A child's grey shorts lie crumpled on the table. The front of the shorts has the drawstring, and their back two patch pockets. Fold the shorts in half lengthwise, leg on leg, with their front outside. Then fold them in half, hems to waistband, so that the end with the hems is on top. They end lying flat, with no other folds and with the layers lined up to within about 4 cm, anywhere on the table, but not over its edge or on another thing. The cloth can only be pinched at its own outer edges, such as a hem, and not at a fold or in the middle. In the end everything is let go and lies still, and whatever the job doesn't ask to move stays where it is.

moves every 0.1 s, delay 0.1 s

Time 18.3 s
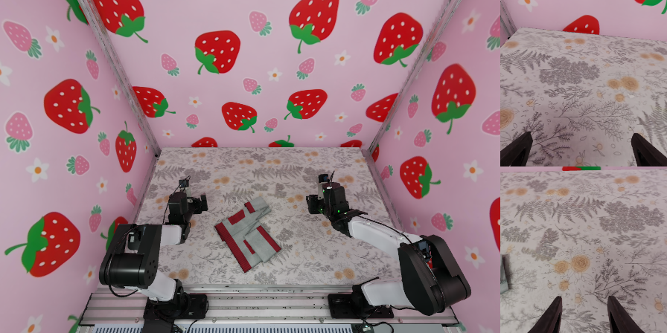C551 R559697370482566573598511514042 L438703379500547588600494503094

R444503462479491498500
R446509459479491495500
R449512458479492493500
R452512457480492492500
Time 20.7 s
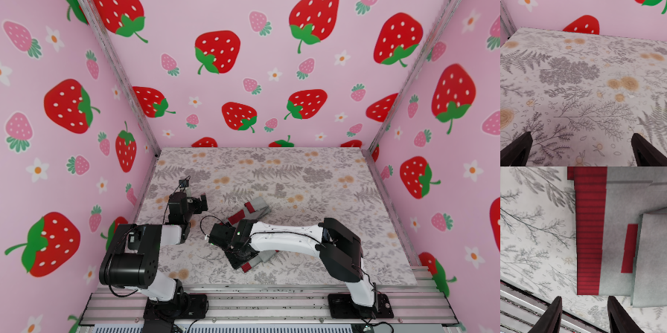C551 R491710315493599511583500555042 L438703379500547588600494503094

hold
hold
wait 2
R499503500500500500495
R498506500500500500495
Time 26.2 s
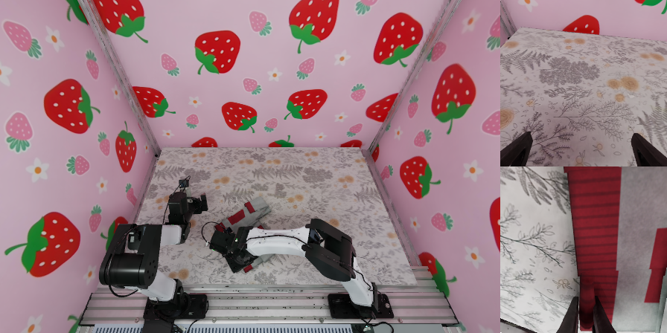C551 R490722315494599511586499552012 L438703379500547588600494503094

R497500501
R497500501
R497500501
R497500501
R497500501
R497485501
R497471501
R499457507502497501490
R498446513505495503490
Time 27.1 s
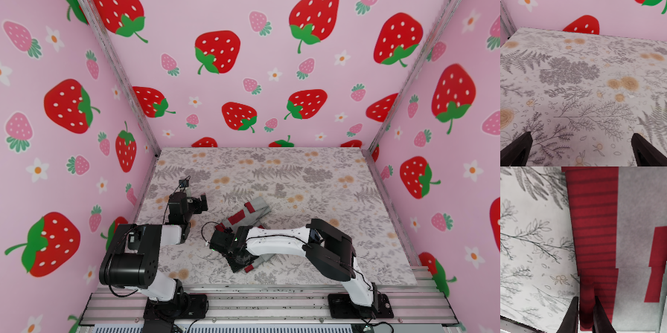C551 R491720315496599510586498552012 L438703379500547588600494503094

R503440526509489504490
R508439537513483504490
R514441549517480503490
R517442554519478502490
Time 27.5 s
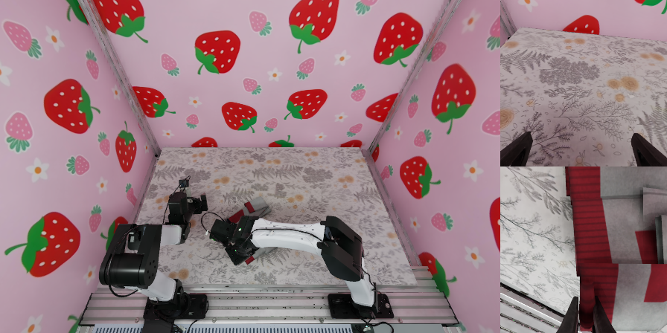C551 R491708318493599513582498558012 L438703379500547588600494503094

R517443553521476500490
R517442552522475499490
R517441551523476497490
R518439552523477496490
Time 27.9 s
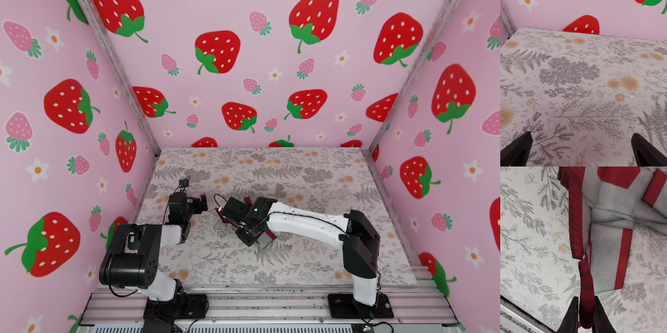C551 R500694334491596527567486573012 L438702379500547588600494503094

R520438551523478495490 L512494498503505505460
R522437550523479494490 L523489496506510510460
R526437548523480492490 L533484493509514515472
R527436547523480490490 L535480491512516518492
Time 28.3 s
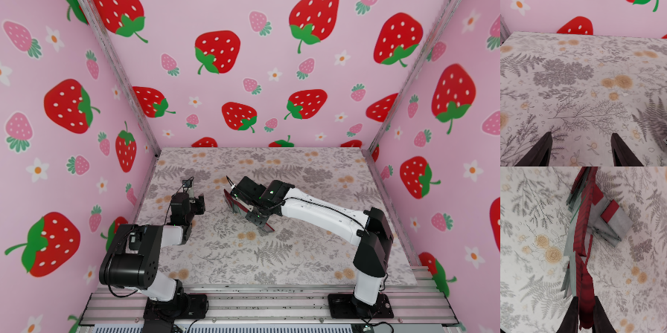C551 R507681348490591540551470581012 L443702378504545589600498496053

R529436545523482488490 L533478491514515519500
R530436544523483487490 L533477492515515519500
R533436541522484485490 L533476491516514519500
R534435540521485484490 L534475490516514519500
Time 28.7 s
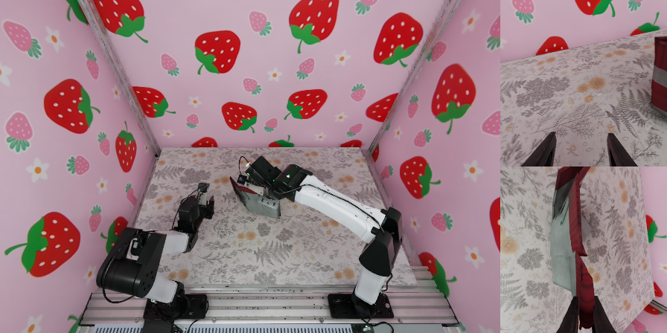C551 R516668361493584553533452581012 L455697375515537592596516478048

R537434538521486483490 L534474488517513519500
R538433536521487482490 L533474487518513519500
R541434534520488480490 L533474485519512518500
R542433532519489479490 L533474484519511517500
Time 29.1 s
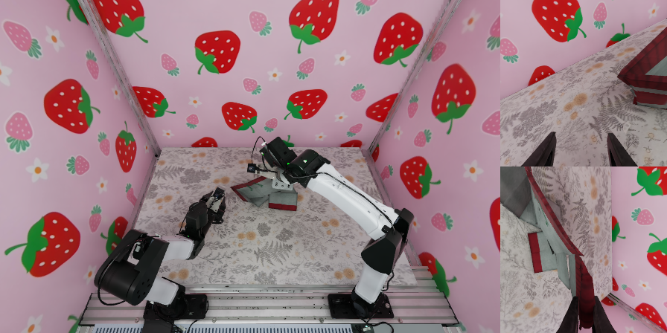C551 R526654372499577564512436576012 L468691371525526593587537466048

R543433530518491478490 L534473482520511517500
R544435529517492476490 L533471481521511516500
R545438527515494474490 L532471480522510515500
R545443527513495473490 L532471479522510515500
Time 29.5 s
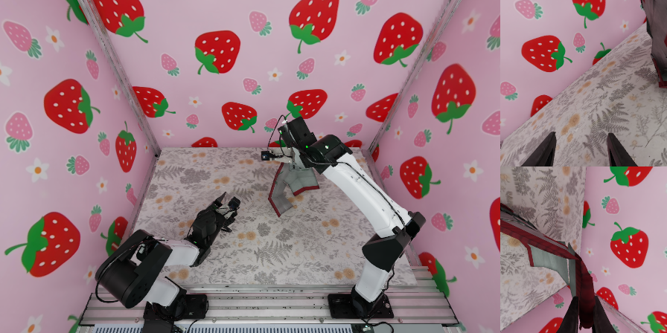C551 R539637381507566575492425566012 L481685365537515592573557462048

R545448527511496471490 L533471477523509514500
R546452526510497470490 L533473476523509514500
R532466518507498477490 L520483484516505510500
R518478510505499485490 L507491493510501507500
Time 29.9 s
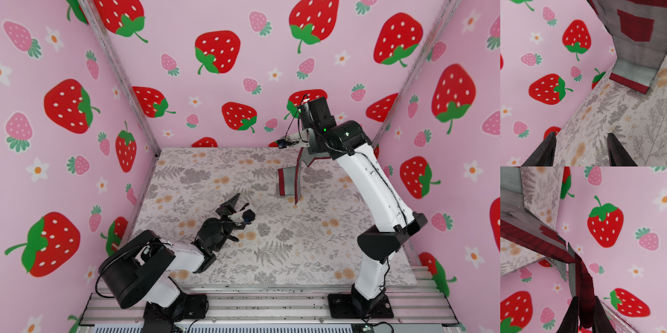C551 R552622388519555581471424558012 L494677357548501587559573466048

R507487505504499491490 L498497499505498503500
R503490505504499495490 L496500500502498502500
R502490505504500497490 L497502500
R501489505505501499490 L497503500
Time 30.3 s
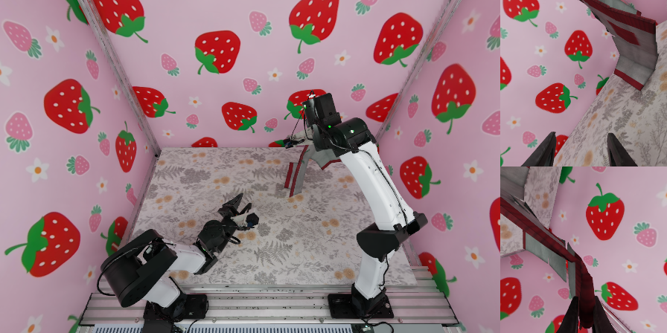C551 R555621389523553582464427558012 L496674356549497587556577471048

R501489505505501500490 L498502499
R500490504505501501490 L498502499
R500492503504501501490
R500495502
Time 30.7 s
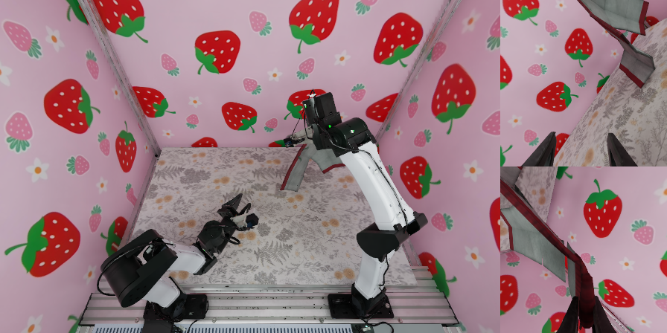C551 R556619390524551583462426556012 L495675356548498588556578471048

R500497501
hold
hold
hold
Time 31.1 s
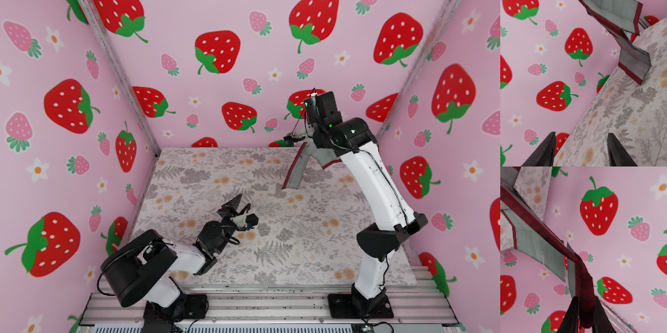C551 R556618390524549584463425555012 L495675356548498588556578471048

R499502500
R499502500
hold
hold
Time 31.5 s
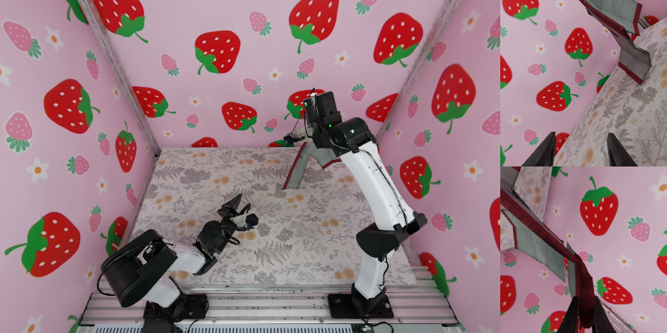C551 R556618391524549584463425555012 L495675356548498588556578471048

hold
hold
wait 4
R507501502502506500490
R515501505504512500490
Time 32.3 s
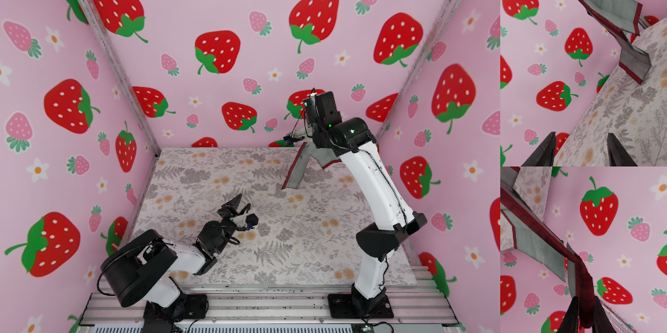C551 R556618391524549584463425555012 L495675356548498588556578471048

R521501507506517499490
R524502510508520498490
R526502511509522498490
R527502511510523498490
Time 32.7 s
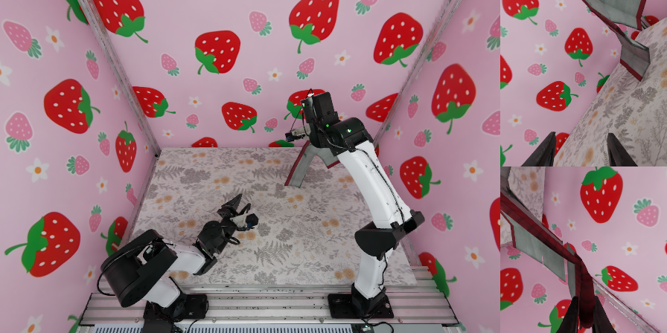C551 R560617392536544582469422555012 L495675356548498588556578471048

R528501510511523498490
R530499509512523498490
R530498508513523497490
R530498508513523497490
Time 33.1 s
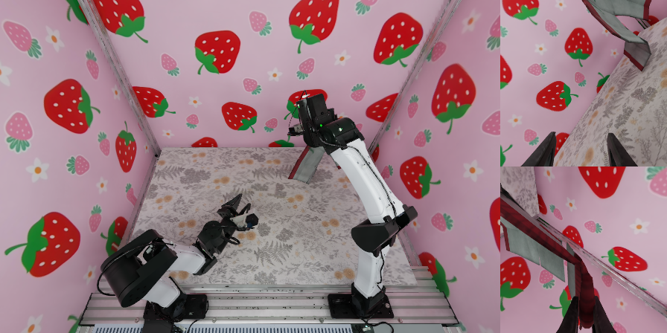C551 R565618394551537578477419554012 L495675356548498588556578471048

R529500508513523496490
R529500507513523496490
R522499504510517497490
R515498501507511498490
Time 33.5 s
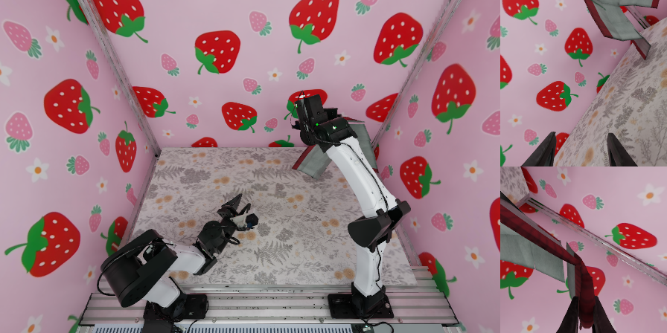C551 R573618397568525568485413547012 L495675356548498588556578471048

R510497499505507499490
R507497499504505500490
R506498499503504500490
R506499499502503500490
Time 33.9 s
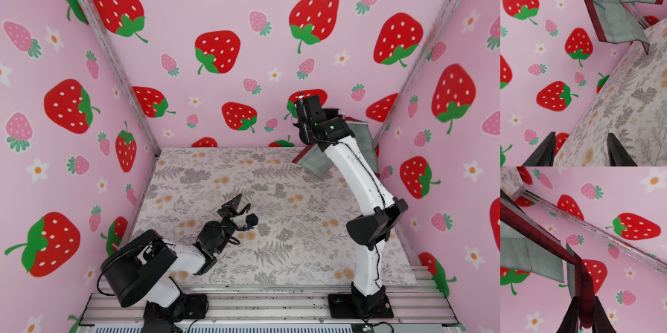C551 R575618397572522565487411545012 L495675356548498588556578471048

R505500500
R504500500
R502501500
hold
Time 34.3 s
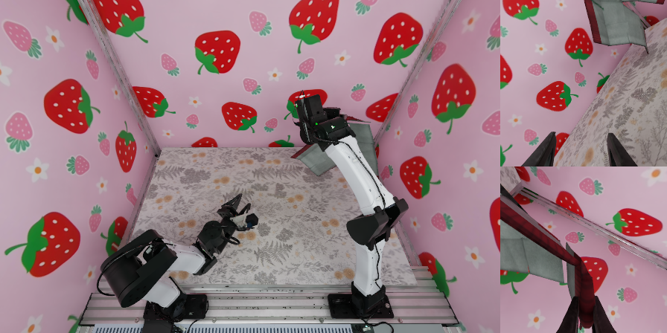C551 R576617397574521564488411543012 L495675356548498588556578471048

hold
hold
hold
hold
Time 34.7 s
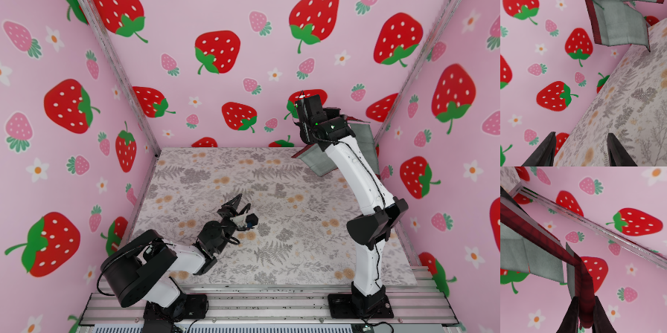C551 R576617397574521564488411543012 L495675356548498588556578471048

hold
hold
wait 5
L513491514504496499492
L526481527508492498492
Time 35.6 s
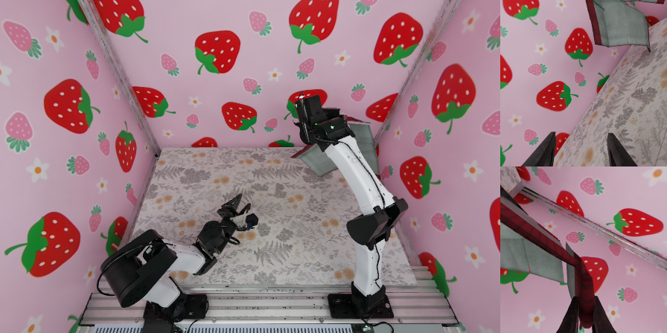C551 R576618397574521564488411544012 L495675356548497588556578472046

L538473539511488497500
L540467543513486496500
L537468542513483496500
L537471541513482496500
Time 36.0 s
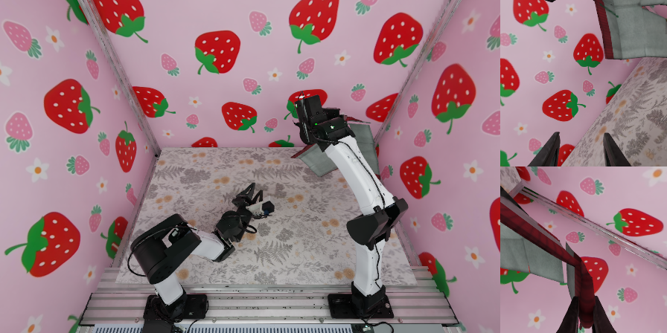C551 R576618397574521564488411544012 L508668367540487591561577483041

L539478540511480496500
L540483539509479496500
L541489537507478495500
L542495535506477494500
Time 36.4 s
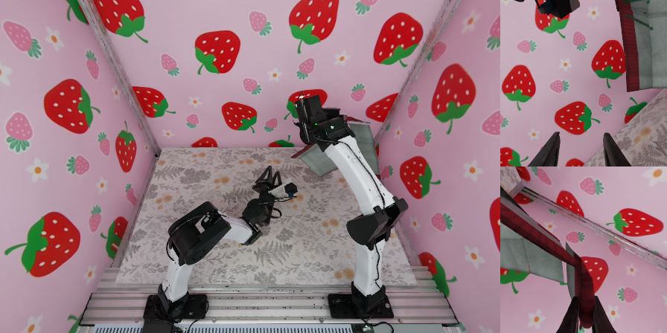C551 R576618397574521564488411544012 L521660379526475593568573501041

L544505532503475492500
L546515529499474491500
L545529523494473489500
L544541518489472488500
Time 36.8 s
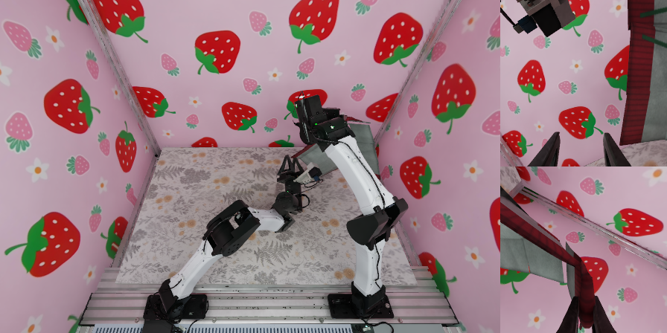C551 R576618397574521564488411544012 L539656391497464593577558525041

L528541511488479495500
L513538506487487505500
L503530505487492512500
L501516504492496510500
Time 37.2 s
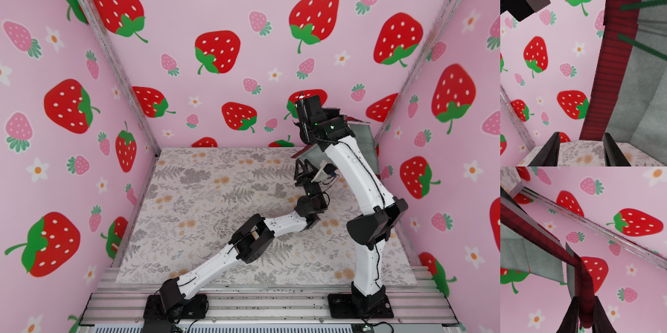C551 R576618397574521564488411544012 L548663393476471592580548536041

L502512504494497508500
L503511504495498508500
L503507503497499506500
L503505503498500504500
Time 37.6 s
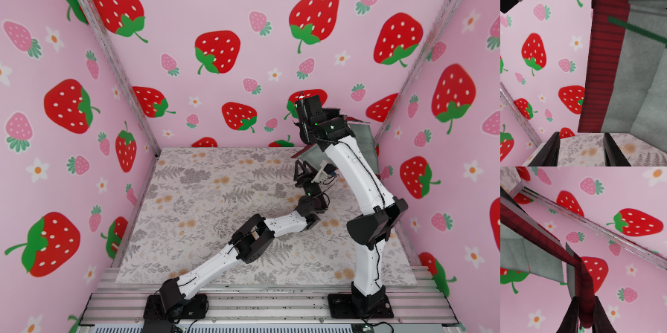C551 R576618397574521564488411544012 L548665393474474593576554536041

L502503502
L501502501
hold
hold
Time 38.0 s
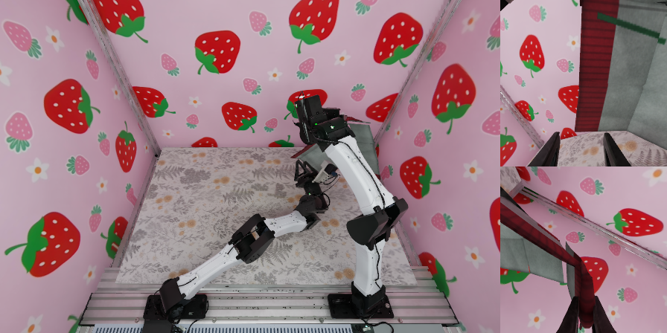C551 R576618397574521564488411544012 L549666394475475593574557535041

hold
L498498506500505504500
L496495512499509509500
L495487515499511510500
L495466515503511504500
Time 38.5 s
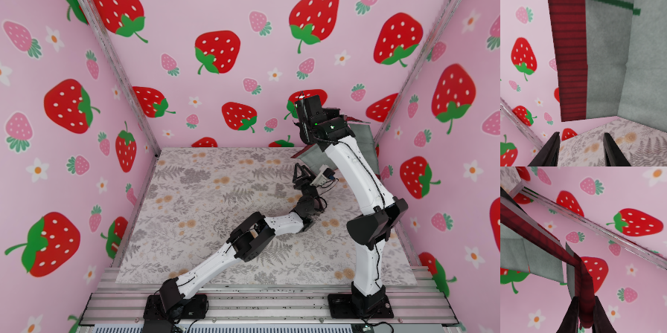C551 R576618397574521564488411544012 L548674396481477595568567530041

L498457511505509498500
L502463506505508496500
L504475502503506497500
L504482500502504497500
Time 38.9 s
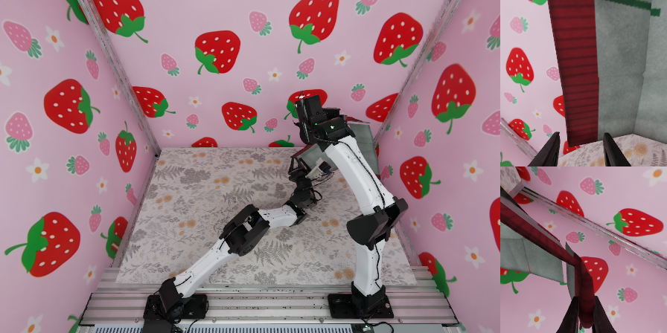C551 R576618397574521564488411544012 L546668401487476596567569526041

L502481499502503497500
L500480498503502496500
L499478498503502495460
L498478499503502495460
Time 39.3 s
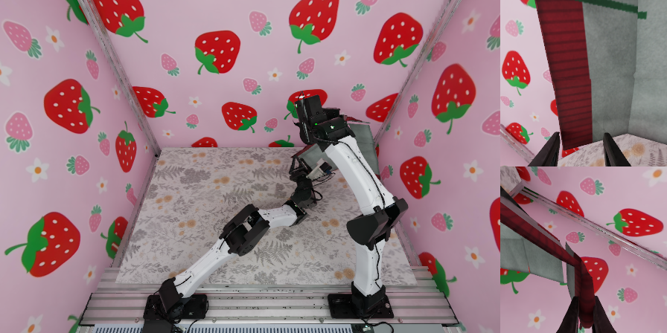C551 R576618397574521564488411544012 L547669401489476597566571524029

L498478499503502495483
L497477500503501495490
L497477499504501495490
L497476498504501494490
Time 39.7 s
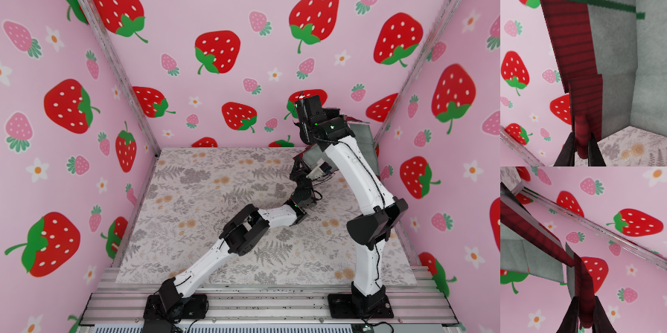C551 R576618397574521564488411544012 L548669402490477597566571524012

L498476498504501494490
L498476498504501494490
L498477498504501494490
L497478498503501495490
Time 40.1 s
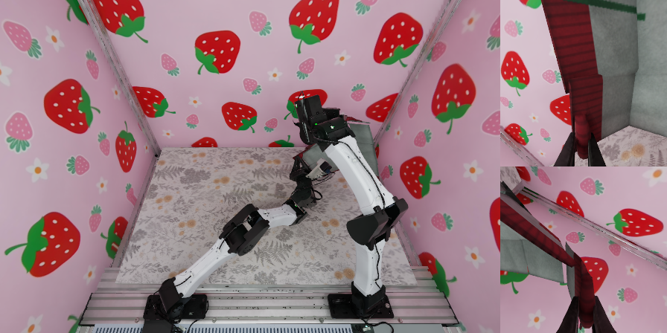C551 R576618397574521564488411544012 L548668402490476597567570524012

L497482498503501496490
L498488498502501497490
L499498499
L501506500
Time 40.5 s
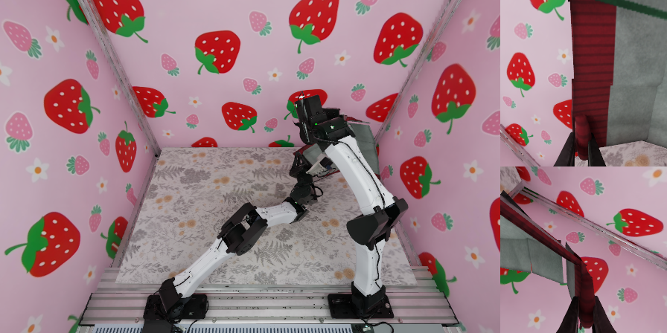C551 R576618397574521564488411544012 L547662401489474596571566526011

L502508500
L501509500
L501508500
L501509500
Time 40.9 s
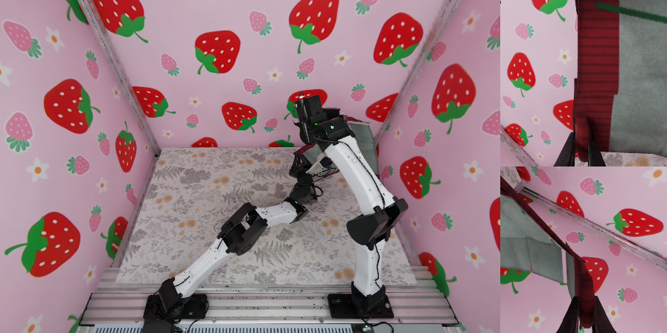C551 R576618397574521564488411544012 L547661401490473596571566526011

L501507500
L501505500
L501505500
L501504500
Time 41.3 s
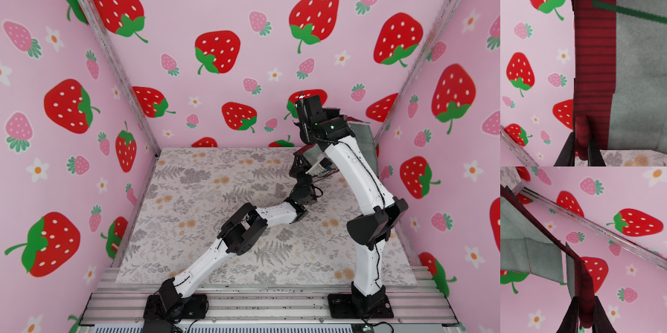C551 R576618397574521564488411544012 L547662401490474596570566526011

L501504500
L501504500
L501503500
L501503500
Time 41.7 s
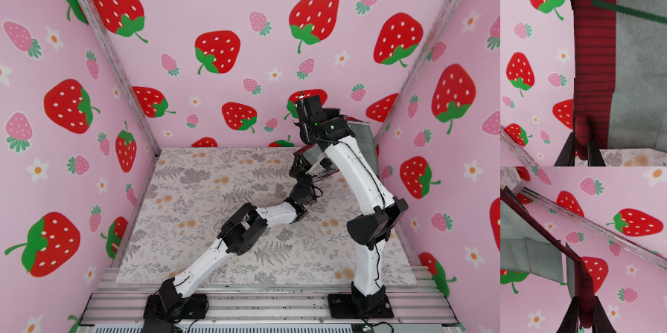C551 R576618397574521564488411544012 L547662401490474596570566526011

L501503500
L501503500
L501503501
R503502496499499505490 L493498507500505508490
R506503492498498510490 L486492514500510514490
R508505488498497515490 L479481520501515519490
R510508486498497518490 L474458524503517517490
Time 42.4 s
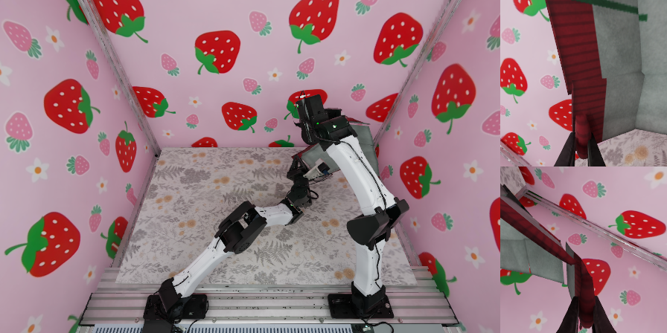C551 R577618396572525565491411544012 L545669403499477597563576519011

R509515486496497518490 L476444522505519516490
R508516484496497519490 L483446519505521518490
R505517484496497520490 L490455516503522521490
R503521486496497520490 L495464515502522524490
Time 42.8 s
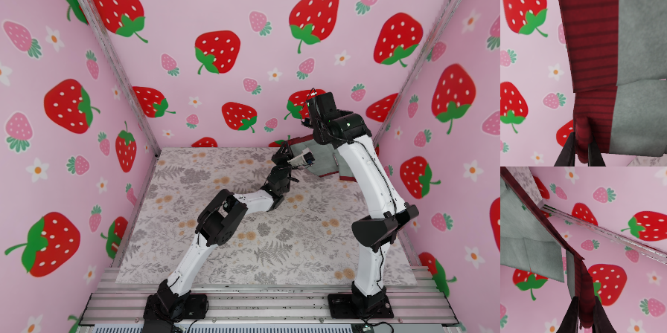C551 R580619392564538567505411546012 L535656412519476595552585511011

R500524488496497520490 L496468514501522526490
R498526490495497520490 L495467513501522526490
R496524492496497520490 L496464511502521525490
R494523493496497520490 L496457510503521524490
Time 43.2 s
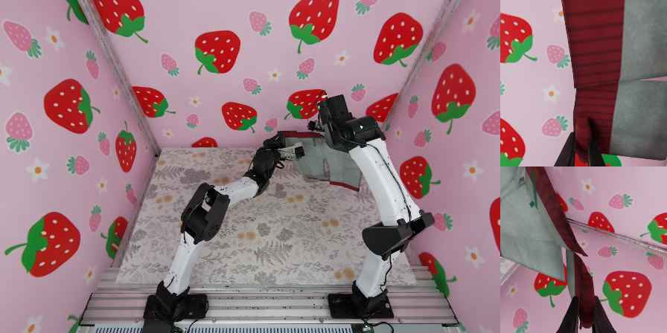C551 R581624387554551567519415550012 L532651419543485589531595501011

R493521494497497519490 L497454506504519522490
R492519496497498518490 L497456503504518521490
R492516498498498517490 L497460501503517520490
R492515500498498517490 L496464501503516519490
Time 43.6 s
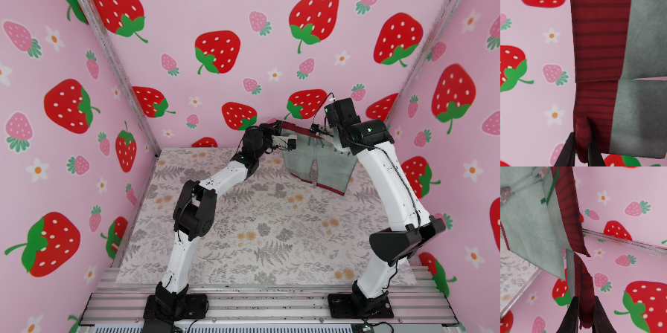C551 R580630384542562566531421554012 L530642424561495579511599498011

R493512500499499512490 L497476499502511514490
R494508502500500509490 L499494499501507510490
R495505503500500505490 L502513501498503507490
R497504503500501504490 L502513502498501505490
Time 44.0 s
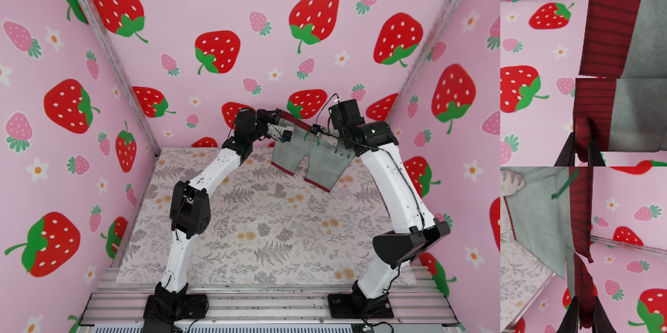C551 R579632383535567566537425555012 L529631424569498572501600502011

R498504503500501503490 L501507503
R499503503 L500504504
R499503503 L499501504
R500503502 L499498503
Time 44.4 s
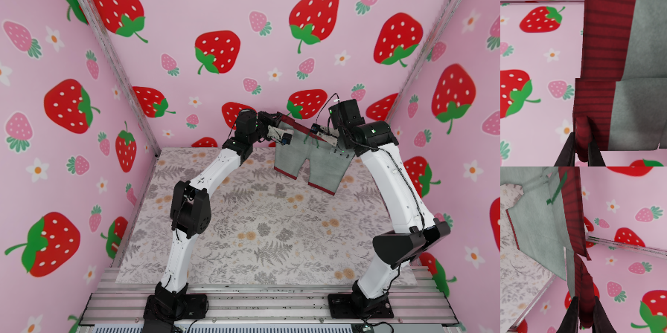C551 R578632384534567566539426555012 L530635423571503570497600498011

R500502502 L499494502
R500502502 L498492501
R500502502 L499494500
R500502502 L499498501
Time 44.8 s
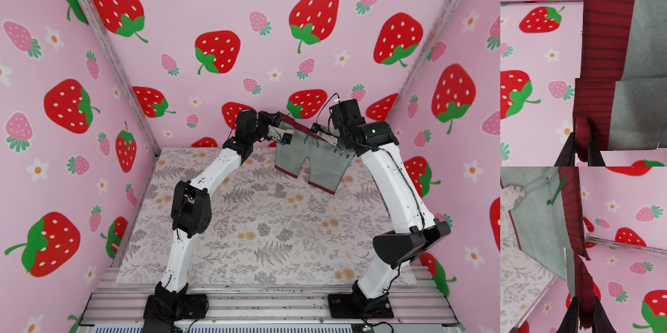C551 R578632384533567566540427554012 L530634424571503571496600499011

R500502502
R500502502
R499502501
R499502501
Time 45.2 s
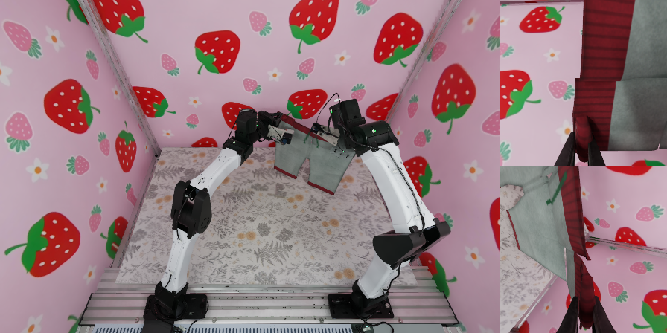C551 R578632384534567566541427555012 L530634424571503571496600500011

hold
hold
hold
hold
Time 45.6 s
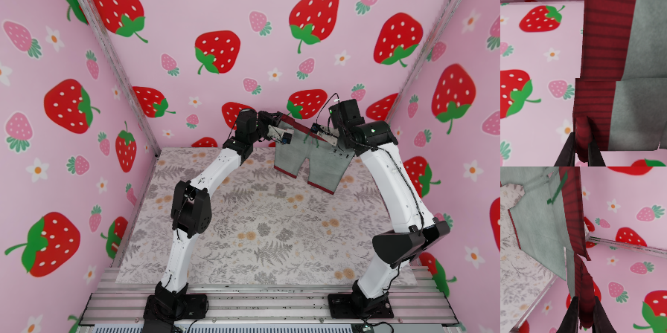C551 R578633384534568566540427555012 L530634424570503571496600500011

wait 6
R495500493 L494498492
R489500486 L488496484500501498490
R485508478499500500490 L481505476
R482514470498501501490 L476501468
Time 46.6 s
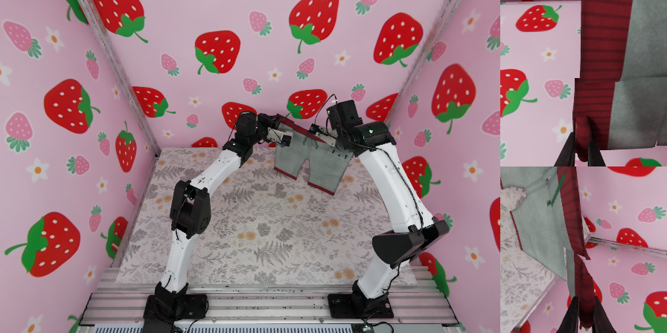C551 R576634383533568565540427556012 L529639423570505571495600497011

R487519467498502502490 L477497466504501496490
R490520470500503504490 L481498467506501495490
R495522477500503504490 L487505474506502496490
R497523484501503505490 L490512480505502496490
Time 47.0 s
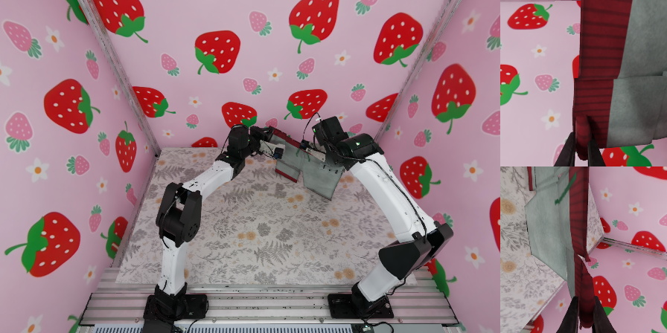C551 R570645375532573560540432562012 L522647415569507572495600496011

R486522475501503505490 L481513469504502497490
R474522462501502506490 L470513455504502497490
R464523450501501506490 L462510444505502496490
R466524446501503506490 L461502441507502495490
